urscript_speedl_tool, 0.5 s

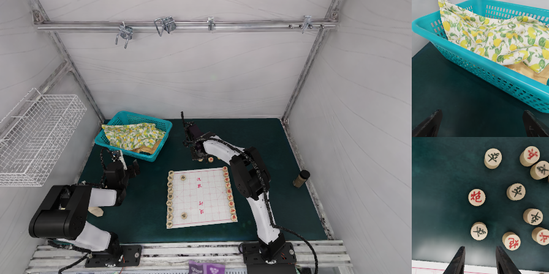R -26 812 562, -6 91 40, 97 -3 22, 35. L -391 793 496, -23 42 88, 97 -1 26, 93. Camera 872, 0 77 64, 100 0 0

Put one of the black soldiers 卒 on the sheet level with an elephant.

speedl(in_tool([-0.002, 0.008, 0.024, -0.01, -0.03, -0.02]), a=5) # right
rq_move(161) # right
speedl(in_tool([0.000, 0.000, 0.000, 0.00, 0.00, 0.00]), a=5) # left
rq_move(0) # left
